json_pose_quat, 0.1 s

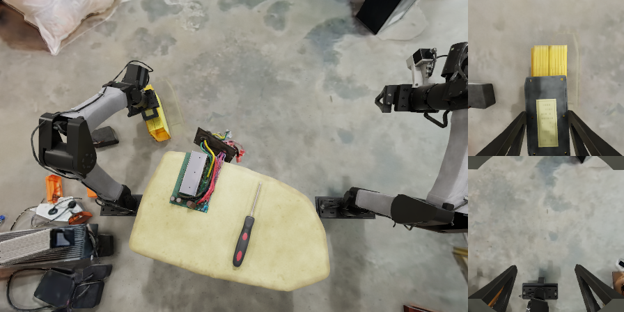R 269 -439 404, 47 1 -88, 0 -100 -1, 92. L 391 366 153, 36 15 -92, 35 -94 -2, 62. Camera -76 2 985, 29 1 -96, 1 -100 -1
{"right": {"position": [0.269, -0.439, 0.404], "rotation": [0.006, -0.970, 0.000, -0.241], "gripper": 0.092}, "left": {"position": [0.391, 0.366, 0.153], "rotation": [0.044, -0.964, -0.172, -0.196], "gripper": 0.062}}

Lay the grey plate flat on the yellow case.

{"left": {"position": [0.393, 0.364, 0.157], "rotation": [0.041, -0.965, -0.170, -0.197], "gripper": 0.021}}
